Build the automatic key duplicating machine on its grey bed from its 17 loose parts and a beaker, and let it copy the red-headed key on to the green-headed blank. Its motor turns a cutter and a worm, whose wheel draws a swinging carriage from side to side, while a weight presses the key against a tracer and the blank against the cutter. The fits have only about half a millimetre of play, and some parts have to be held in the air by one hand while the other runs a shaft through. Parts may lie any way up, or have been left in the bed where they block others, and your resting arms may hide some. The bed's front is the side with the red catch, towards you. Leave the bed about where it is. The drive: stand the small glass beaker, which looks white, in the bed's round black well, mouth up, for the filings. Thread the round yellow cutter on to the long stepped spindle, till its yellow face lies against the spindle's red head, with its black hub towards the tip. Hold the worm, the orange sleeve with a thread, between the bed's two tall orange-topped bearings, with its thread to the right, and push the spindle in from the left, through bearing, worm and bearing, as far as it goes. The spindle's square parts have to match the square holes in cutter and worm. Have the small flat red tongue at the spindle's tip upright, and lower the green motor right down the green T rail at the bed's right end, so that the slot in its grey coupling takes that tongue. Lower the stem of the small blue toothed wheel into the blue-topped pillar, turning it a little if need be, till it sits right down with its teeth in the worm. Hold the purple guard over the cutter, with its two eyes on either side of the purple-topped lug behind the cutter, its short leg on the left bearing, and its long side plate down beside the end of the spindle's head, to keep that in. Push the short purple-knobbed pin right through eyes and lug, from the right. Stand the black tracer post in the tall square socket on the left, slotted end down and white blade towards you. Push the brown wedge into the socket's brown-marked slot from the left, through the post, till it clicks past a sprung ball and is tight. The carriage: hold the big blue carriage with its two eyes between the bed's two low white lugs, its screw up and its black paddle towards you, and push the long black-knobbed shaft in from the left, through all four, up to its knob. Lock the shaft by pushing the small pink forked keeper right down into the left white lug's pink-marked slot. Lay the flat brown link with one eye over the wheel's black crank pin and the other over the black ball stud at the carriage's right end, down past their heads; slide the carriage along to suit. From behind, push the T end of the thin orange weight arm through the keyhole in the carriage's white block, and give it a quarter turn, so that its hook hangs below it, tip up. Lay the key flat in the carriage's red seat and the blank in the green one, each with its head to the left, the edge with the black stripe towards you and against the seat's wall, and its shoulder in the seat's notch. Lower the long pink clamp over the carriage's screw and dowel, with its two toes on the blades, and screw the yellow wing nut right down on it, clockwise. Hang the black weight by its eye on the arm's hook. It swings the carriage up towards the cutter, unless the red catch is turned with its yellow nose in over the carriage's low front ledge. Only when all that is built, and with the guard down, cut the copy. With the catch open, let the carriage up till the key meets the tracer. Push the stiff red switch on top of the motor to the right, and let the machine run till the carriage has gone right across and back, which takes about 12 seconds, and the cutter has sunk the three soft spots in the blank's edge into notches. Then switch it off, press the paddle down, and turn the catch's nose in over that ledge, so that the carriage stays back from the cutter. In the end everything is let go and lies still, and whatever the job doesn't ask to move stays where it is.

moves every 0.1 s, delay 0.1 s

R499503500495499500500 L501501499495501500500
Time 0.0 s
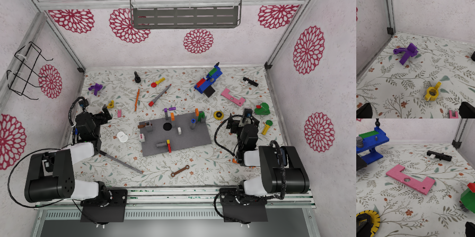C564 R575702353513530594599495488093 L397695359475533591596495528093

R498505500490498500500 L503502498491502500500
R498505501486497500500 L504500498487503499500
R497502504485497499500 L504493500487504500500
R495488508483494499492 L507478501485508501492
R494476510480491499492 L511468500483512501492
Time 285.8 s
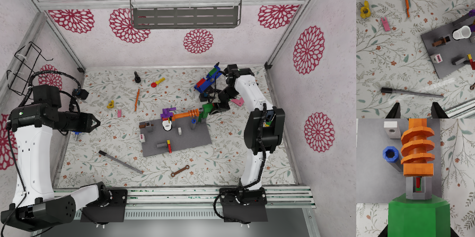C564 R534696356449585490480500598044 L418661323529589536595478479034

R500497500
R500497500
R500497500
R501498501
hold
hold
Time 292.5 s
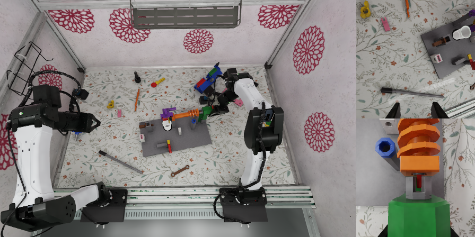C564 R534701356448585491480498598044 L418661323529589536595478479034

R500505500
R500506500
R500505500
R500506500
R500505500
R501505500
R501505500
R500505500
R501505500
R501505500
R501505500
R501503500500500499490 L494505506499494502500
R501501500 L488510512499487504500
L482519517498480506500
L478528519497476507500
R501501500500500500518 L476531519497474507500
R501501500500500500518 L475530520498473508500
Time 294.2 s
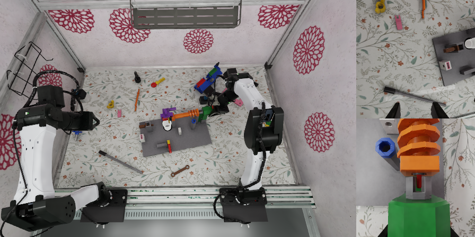C564 R534701356448585491480498598044 L415667326519591537598480497034

R501501500500500500517 L474528520500472508495
R500498499 L475528520501472508495
R500496499 L474527519502471508495
R500496498 L474526519503471508500
R500496498 L474525517505471508500
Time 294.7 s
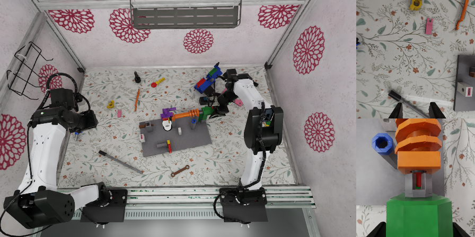C564 R534703356448585491480498598061 L407678331501593537595488528029

R500496499 L474524516506471508500
R500496498 L475522515507472508500
R499496499 L475521515508472508500
R499496500 L475520513509472508500
R499496501 L476520511510472508500
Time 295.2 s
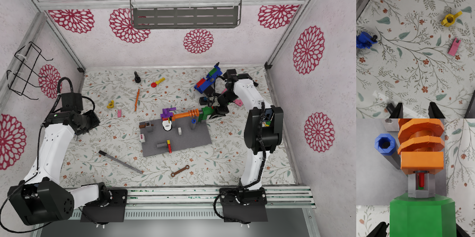C564 R535703356448585490480499598061 L401689335484591538582491557028

R504489498499499500500 L476518510511472508500
R510482496498499500500 L476517509512472508500
R512478500499499500500 L475516507513472508500
R515479504501500500500 L476515506514472508500
R511487503 L476514504515473508500
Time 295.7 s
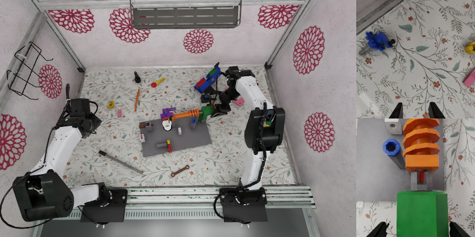C564 R536697356448585490480499598061 L394697336466586539561489578028

R507496500 L476512504516473508500
R503501498 L476511502517474508500
R502502499 L477510501517474508500
R502502500 L476509499518474508500
R502502501 L475509498518474508500
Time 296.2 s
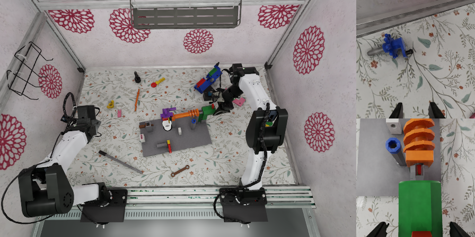C564 R538694356448585490480499598061 L388705336451578539536478590028

R502502501 L475509497517477508500
R502502501 L477508496515481508500
R502502501 L480505497512485507500
R501502501 L484503497508489506500
L485501496505491506500
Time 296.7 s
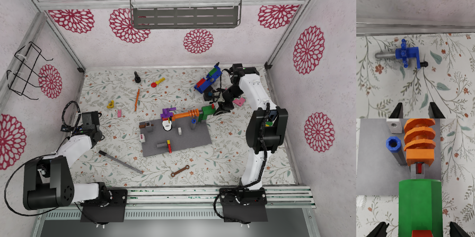C564 R538695356448585490480499598061 L383710335440570539519465592028

L486503493503492505500
L486506491501493505500
L487507491499494505500
L487508491499494505500
L489505492499495505500
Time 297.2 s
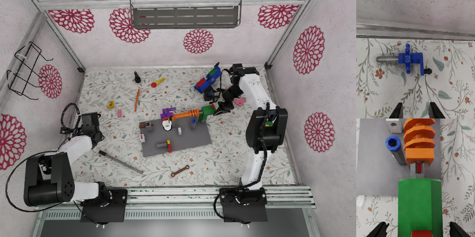C564 R538695357448585490480499598061 L381712335438568538514462591028

L490502492499496505500
L491500492499496505500
L492499493499496505500
L492500492499496504500
L492500492498496504500
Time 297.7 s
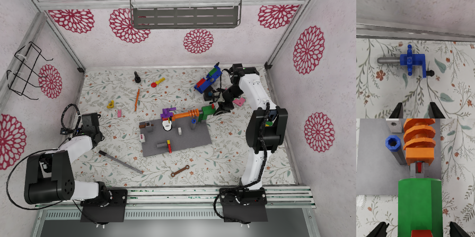C564 R538695357448585490480499598061 L380713335437567538513461591028

L493500493499497504500
L495500495499498503500
L498501497
hold
hold
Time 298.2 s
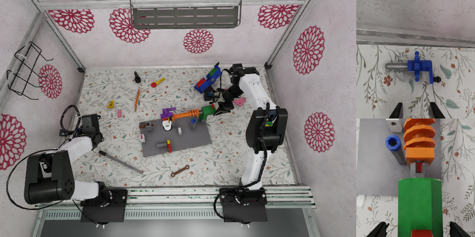C564 R538695357448585490480499598061 L378713333433565535512463592028

hold
hold
L494504508
L489508513501502500500
L489507514
L491503517503503500500
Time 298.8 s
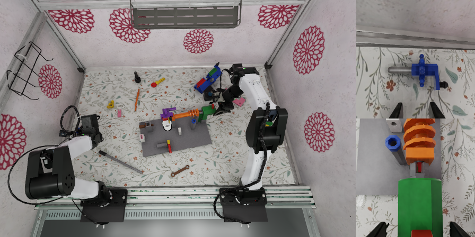C564 R538695357448585490480499598061 L376716332432566532510465593028

L494502518503503499500
L495501516503503499500
L496502515503503498500
L497501515503504498500
L497502514503504498500
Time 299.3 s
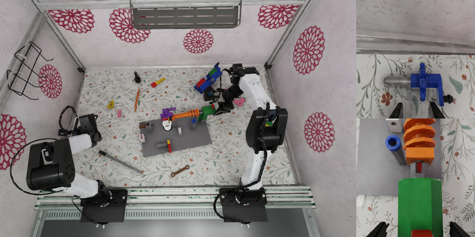C564 R538695357448585490480499598061 L372718334431565532510465593028

L497502513502503498500
L497502513502503498500
L497503512502503498500
L498502511502503498500
L500500510502503498500
